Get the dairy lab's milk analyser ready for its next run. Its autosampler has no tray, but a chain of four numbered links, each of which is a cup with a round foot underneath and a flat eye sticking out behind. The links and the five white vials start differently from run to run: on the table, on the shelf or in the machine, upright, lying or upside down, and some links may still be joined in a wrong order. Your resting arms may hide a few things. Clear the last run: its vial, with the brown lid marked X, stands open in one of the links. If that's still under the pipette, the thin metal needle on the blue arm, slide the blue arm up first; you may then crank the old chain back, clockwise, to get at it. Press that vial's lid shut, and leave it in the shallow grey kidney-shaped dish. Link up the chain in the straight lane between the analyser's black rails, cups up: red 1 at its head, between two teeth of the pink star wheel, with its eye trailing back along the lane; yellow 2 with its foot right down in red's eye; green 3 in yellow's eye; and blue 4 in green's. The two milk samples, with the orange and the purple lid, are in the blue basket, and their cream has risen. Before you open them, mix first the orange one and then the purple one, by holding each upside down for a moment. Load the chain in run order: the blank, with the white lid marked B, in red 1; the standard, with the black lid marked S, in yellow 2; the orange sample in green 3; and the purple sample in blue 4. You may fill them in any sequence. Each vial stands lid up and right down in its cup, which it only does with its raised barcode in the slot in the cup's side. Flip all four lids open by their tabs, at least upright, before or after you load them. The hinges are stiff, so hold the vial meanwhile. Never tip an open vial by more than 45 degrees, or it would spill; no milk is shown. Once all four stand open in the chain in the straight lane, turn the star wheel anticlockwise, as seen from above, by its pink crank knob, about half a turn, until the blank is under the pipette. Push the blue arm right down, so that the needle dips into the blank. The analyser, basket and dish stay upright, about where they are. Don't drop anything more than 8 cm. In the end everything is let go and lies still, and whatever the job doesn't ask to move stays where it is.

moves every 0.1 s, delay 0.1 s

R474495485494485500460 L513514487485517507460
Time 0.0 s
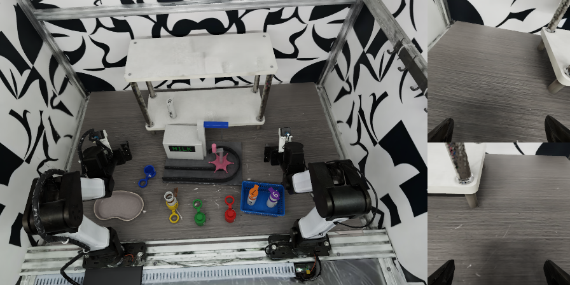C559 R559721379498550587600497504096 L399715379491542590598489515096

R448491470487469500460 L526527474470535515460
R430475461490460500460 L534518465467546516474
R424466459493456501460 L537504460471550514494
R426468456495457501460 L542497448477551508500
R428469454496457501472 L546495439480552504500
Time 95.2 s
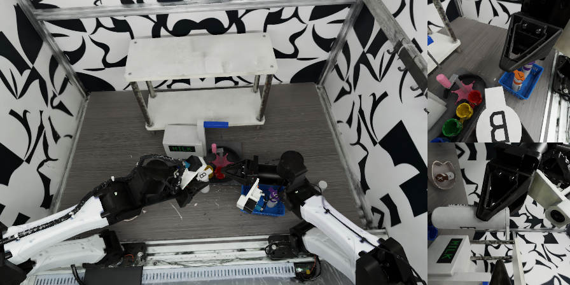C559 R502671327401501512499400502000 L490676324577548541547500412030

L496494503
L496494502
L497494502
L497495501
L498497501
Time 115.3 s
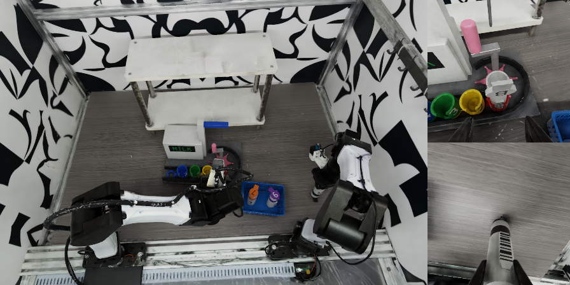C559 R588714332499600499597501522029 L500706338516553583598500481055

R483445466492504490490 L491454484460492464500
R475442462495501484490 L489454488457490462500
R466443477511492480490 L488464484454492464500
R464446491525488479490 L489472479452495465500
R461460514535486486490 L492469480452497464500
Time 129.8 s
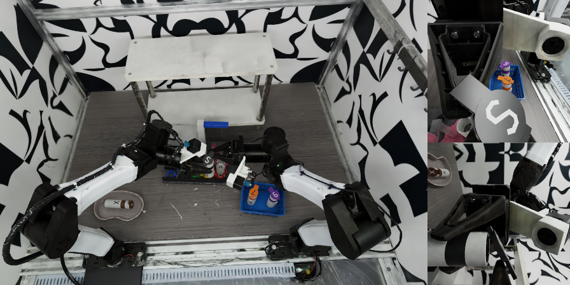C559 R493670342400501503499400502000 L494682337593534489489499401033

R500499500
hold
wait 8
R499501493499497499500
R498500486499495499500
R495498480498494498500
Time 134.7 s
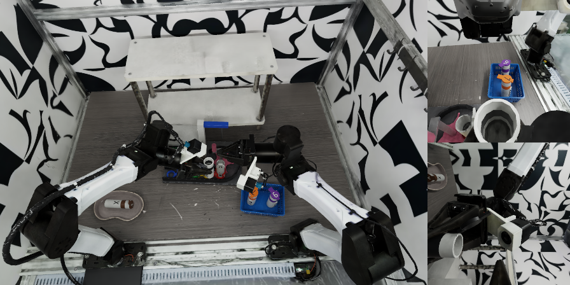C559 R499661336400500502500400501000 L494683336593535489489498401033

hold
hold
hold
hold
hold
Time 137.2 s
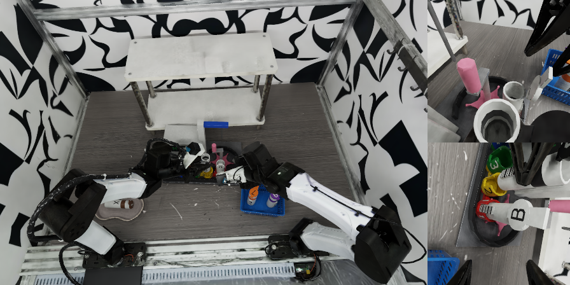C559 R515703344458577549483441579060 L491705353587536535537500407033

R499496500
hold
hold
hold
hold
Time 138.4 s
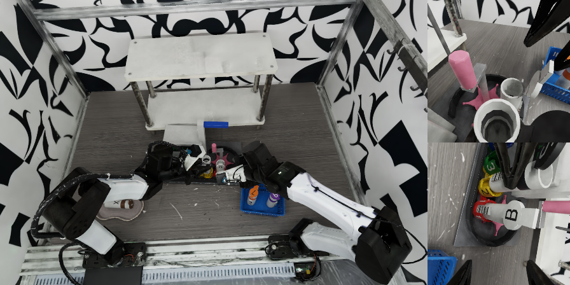C559 R514702345458576549483440578060 L491707352586536535538500407033

hold
hold
hold
L500501501
L500503501
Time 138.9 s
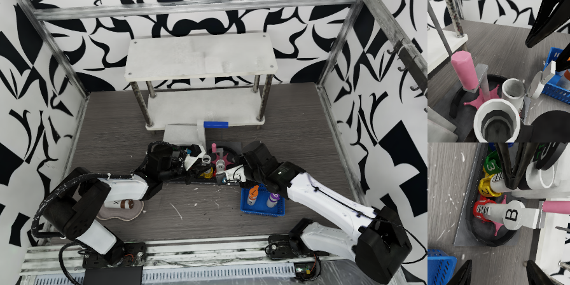C559 R514702345458576549483440578060 L491707352586536536538500408033

L500507500
L500508500
L500506500
L500506501
L500506501
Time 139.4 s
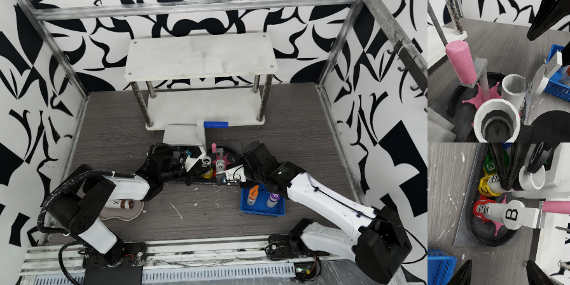C559 R514702345458576549483440578060 L491709352586536536538500408033

L500505500
L500506500
L500506501
L500506501
L500506501
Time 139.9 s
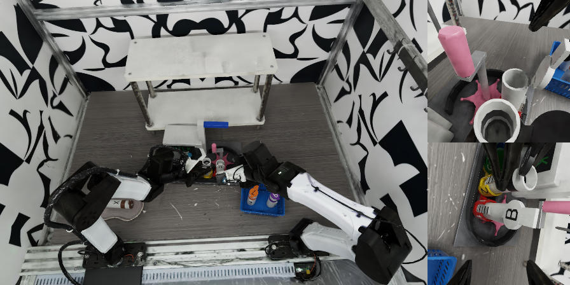C559 R514702344458576549483440578060 L491712352586536536538500408033

L500505501
L500504501
L500505501
L500505501
L500505501
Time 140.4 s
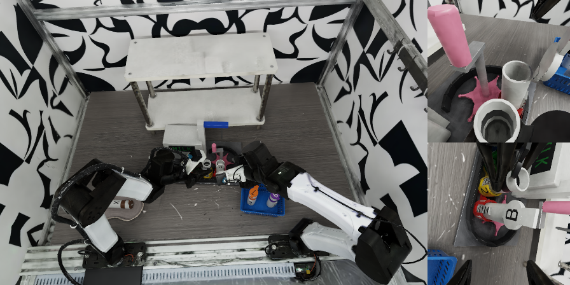C559 R514702344458576549483440578060 L491715353586536536538500408033

L499504500
L499504500
L499504500
L499504500
L499504500
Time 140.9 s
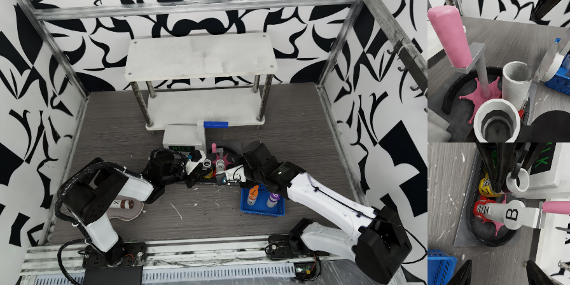C559 R514702344458576549483440578060 L491715353587534536538501408033

L499504500
L499504500
L499504500
L499504500
L499504500
L500500500500500500490
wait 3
R505481505502496509460 L499495500500500500524
R509461510504492517460 L498489501500500500524
R522448533508496524460 L499490500500500500518
R527445549511499526480 L500488499
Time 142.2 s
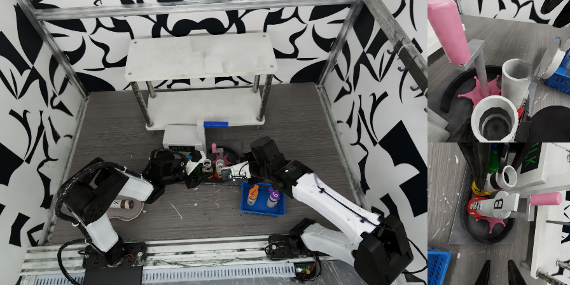C559 R518697348451571551489437577015 L491716352586536536538500408055

R530450563513501526493 L498487498501502499500
R531454568515501525500 L495486497
R531466564513501521500 L487486493500501500500
R531473559511502517500 L479487490500501500500
R518477539509500511500 L470487483498498502500
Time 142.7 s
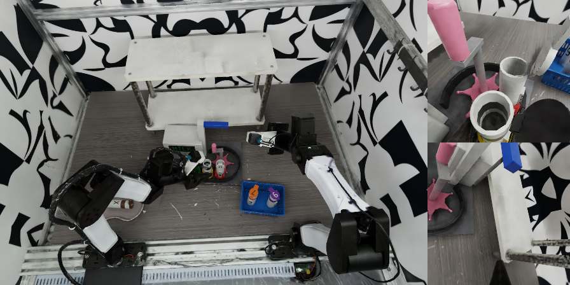C559 R535687373441551563517431571000 L489715351586537535538498408055

R505480521507498507500 L466486476498495502500
R496481507506497504500 L474488458498494503500
R497485505504498503500 L481493446498493504500
R499488505503499502500 L504494439499498504500
R500489504 L523491438499501502500
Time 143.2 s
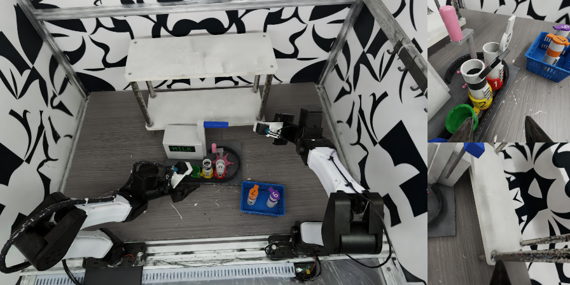C559 R538684379438543565521429567000 L480710336584539538542499409055

R500491504 L546488458499501502500
R501496502 L559486476499499501500
L571486497500497499500
R501502500 L578483505502497495500
R501502500 L568499513501497496500
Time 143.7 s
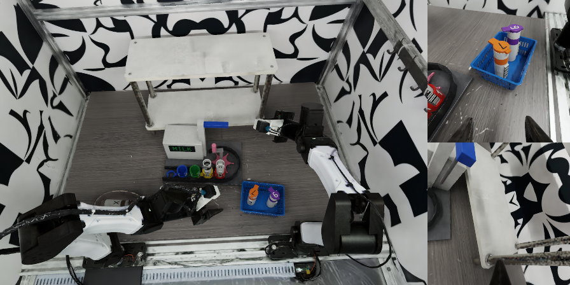C559 R537681380437541566522428566000 L503710318585546528531500405055

R501502500 L558513518500497497500
R501502500 L536507516500496497500
L520495510501497495500
L510480506502498493500
L507481504502499494500
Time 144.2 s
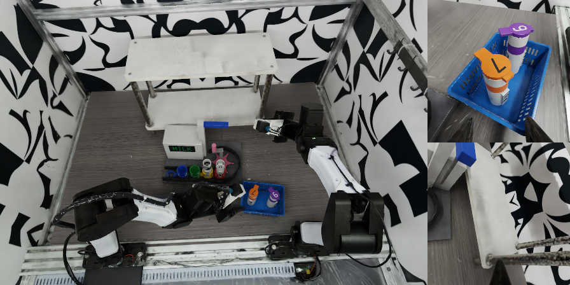C559 R537681380437541566522428566000 L518719321582549529533500406055

L507483504502499495500
L507483504502499495500
L506484503501499495500
L505486502501499495500
L503489501501500497500
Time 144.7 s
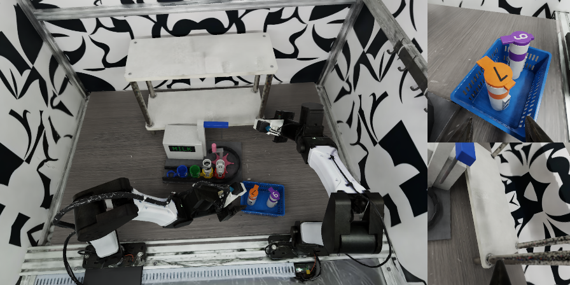C559 R538681380437541566522428566000 L520717322583546530534500406055

L502492500
L501494500
L500498500
hold
hold
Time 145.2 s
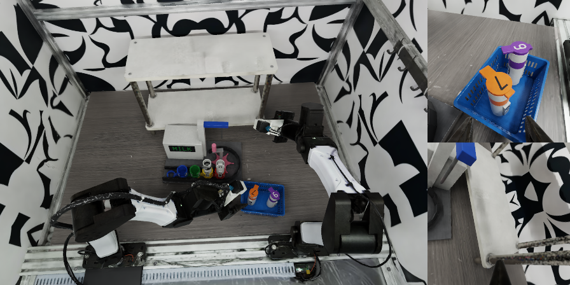C559 R538682380437541566522428566000 L520714323585544531534500406055

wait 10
L511505503
L522509507
L529514509
L527521508
L519520504
L515515502
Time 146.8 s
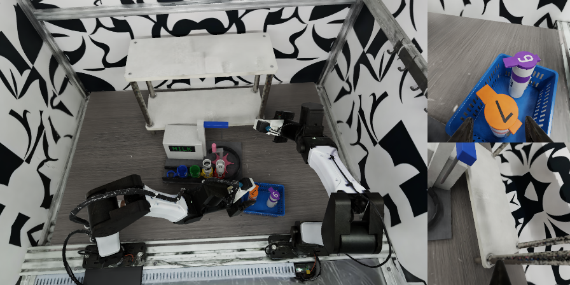C559 R538682380437541566522428566000 L528716326585544531534500406055

L509509501
L506507500
L503507499
L503507499
L503507499
L503507499
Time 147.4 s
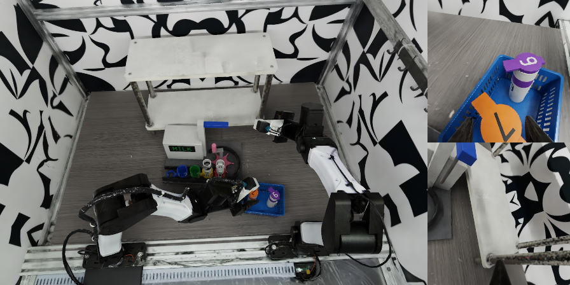C559 R538682380437541566522428566000 L531717327585544530534500406055

L502507499
L501504499
hold
hold
hold
